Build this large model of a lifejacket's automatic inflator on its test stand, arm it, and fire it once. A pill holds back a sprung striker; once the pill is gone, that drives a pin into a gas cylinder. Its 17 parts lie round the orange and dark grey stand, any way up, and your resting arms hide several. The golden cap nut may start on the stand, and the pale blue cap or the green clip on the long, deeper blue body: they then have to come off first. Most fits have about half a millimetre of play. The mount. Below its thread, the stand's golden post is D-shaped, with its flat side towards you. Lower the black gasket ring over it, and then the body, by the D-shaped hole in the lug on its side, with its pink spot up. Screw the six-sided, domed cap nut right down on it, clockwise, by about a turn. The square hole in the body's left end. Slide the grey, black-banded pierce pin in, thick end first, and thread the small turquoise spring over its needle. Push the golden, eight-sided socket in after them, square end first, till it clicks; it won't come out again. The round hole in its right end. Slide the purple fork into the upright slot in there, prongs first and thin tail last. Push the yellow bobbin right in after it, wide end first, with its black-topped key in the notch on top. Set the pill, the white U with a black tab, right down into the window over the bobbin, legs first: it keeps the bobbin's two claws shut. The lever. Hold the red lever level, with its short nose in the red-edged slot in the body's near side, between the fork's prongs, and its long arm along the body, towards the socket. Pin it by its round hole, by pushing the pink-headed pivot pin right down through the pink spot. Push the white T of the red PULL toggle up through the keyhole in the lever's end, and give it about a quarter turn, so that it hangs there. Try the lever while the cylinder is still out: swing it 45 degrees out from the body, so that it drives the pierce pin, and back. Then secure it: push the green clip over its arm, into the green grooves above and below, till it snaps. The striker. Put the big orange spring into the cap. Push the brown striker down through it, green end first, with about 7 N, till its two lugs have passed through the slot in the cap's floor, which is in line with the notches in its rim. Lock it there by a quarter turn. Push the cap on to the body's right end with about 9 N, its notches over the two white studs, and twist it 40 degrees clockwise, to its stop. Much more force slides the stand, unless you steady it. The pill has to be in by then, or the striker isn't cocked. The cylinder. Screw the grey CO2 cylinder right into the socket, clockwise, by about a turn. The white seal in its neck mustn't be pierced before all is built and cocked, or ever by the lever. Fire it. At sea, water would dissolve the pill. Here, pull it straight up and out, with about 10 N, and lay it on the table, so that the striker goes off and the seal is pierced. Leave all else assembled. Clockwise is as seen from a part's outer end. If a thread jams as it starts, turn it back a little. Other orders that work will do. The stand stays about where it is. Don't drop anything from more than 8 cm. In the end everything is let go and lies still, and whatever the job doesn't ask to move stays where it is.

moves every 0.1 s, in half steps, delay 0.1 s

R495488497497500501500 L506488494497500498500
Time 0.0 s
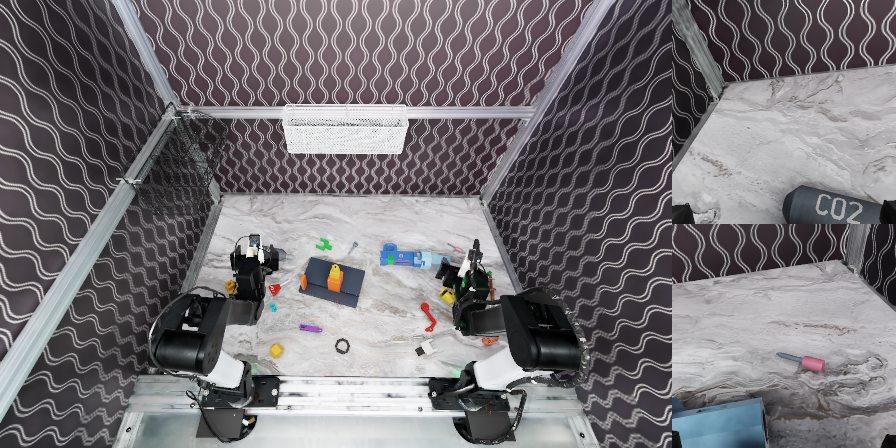C552 R602698368520534592597506477094 L433690378478524595596521516093

R491476492495498501500 L512474488492500498500
R487462490493498500500 L512460484490500497500
R486454492493498500500 L514448485491500495500
R484460491488496500500 L514456485487498495500
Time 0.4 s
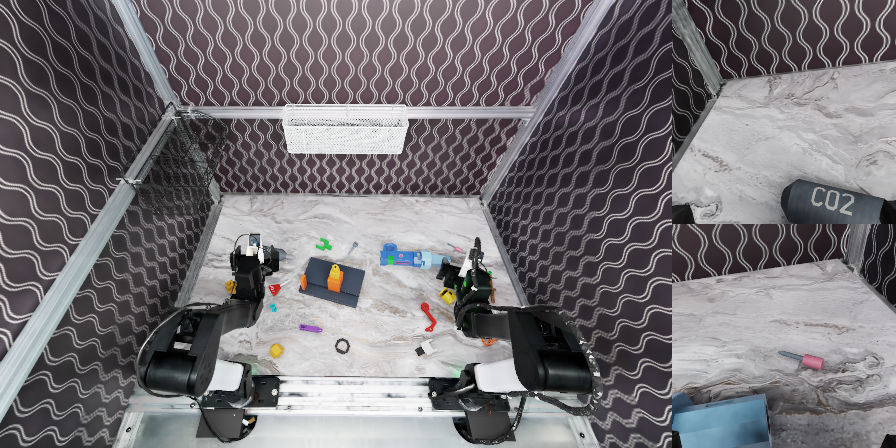C552 R600694366519536592597505478093 L435685375480527594597521515093

R487464490486498501500 L513466482481498496500
R487464487484498500500 L513468478480498495500
R485462486483498502500 L511466474480496495500
R484460484483498502500 L512462472480496495500
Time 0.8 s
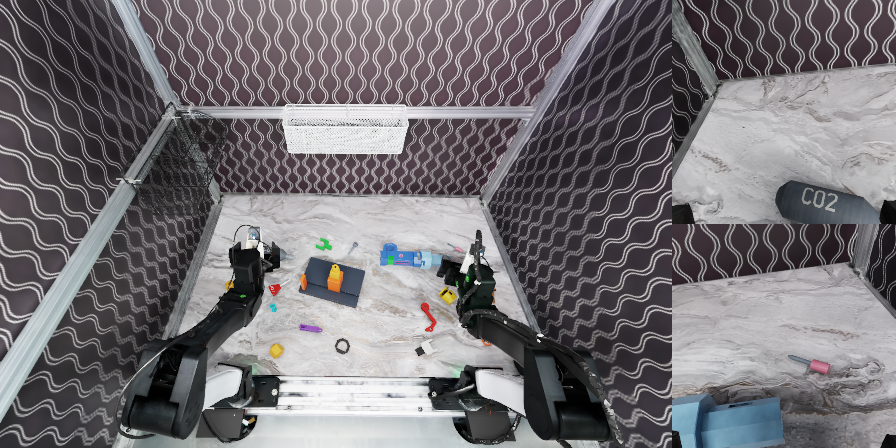C552 R598687365516540590598504480093 L438678373482534592597519512093

R485458482481498501500 L512460472479496497500
R484456479481498501500 L511460469477496496500
R483454478480498502500 L513458466477496496500
R482450475480498502500 L513458461475496495500
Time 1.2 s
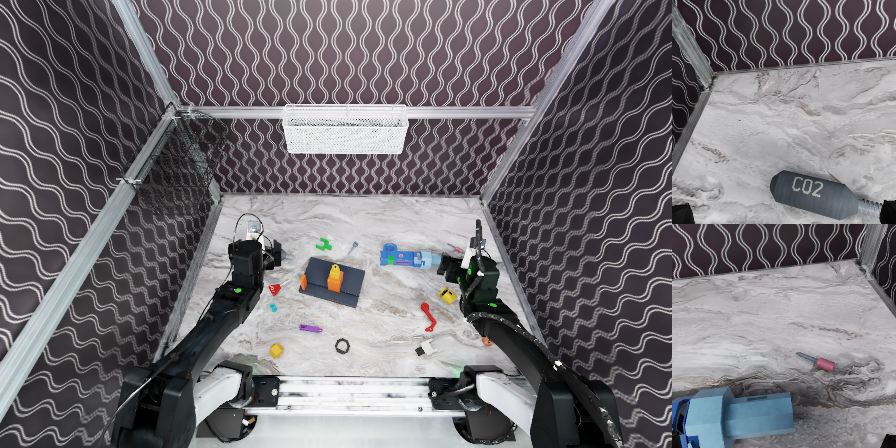C552 R595680363514547587598503483093 L441671370483542589598518510093

R481448473480500502500 L513456459475496495500
R481446470478500501500 L512456456473496495500
R481444466477500503500 L513456454473496495500
R480442463476498502500 L513456450473496495500
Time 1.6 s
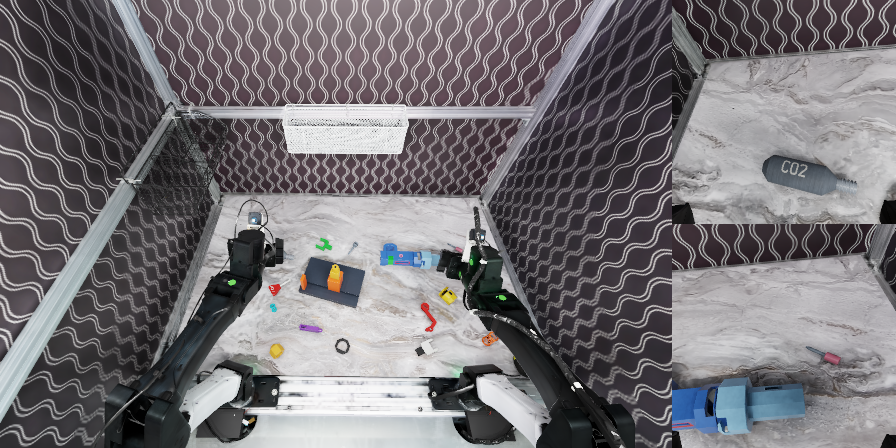C552 R591671361511555583599502486093 L445662365486552584599515507093

R479442460476498502500 L514460448470496496500
R477444456474498501500 L515464446468496495500
R476446454471498502500 L516468445465496496500
R477452452469498501500 L518474441463496497500
